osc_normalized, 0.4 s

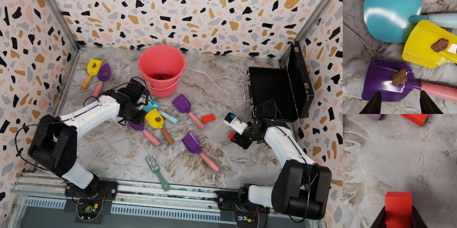R 253 -276 51, 21 30 -93, 79 -62 -3, 28. L 303 158 72, 23 -11 -97, -42 -91 0, 45. Camera -90 -10 891, 46 2 -89, 8 -100 2

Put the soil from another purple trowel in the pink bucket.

[0.000, 0.002, 0.002, 0.000, 0.000, 0.000, 1.00, -0.002, 0.001, -0.001, 0.000, 0.000, 0.000, 0.02]
